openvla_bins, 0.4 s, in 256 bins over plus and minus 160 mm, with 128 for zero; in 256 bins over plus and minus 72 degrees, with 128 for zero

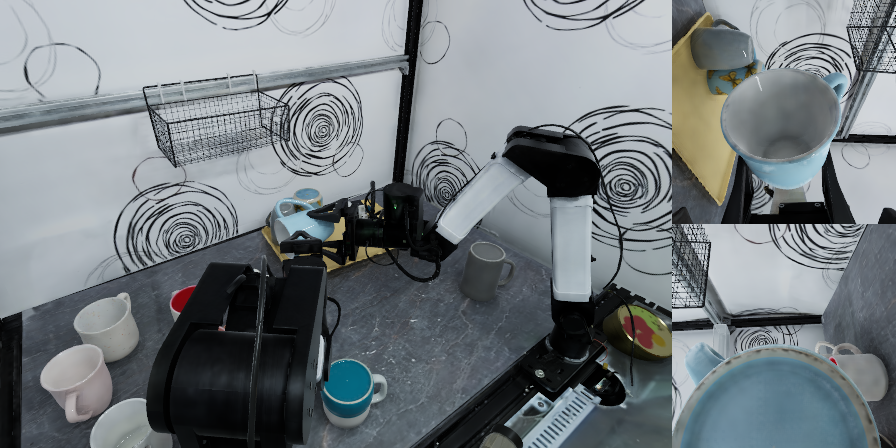R -44 12 781, -98 -5 20, 6 86 50, 75. L -63 63 695, -13 -49 87, -1 -87 -49, 94. Camera 615, 0 -84 -54

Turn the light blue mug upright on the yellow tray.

128 127 128 128 128 129 92 128 127 128 128 128 128 255
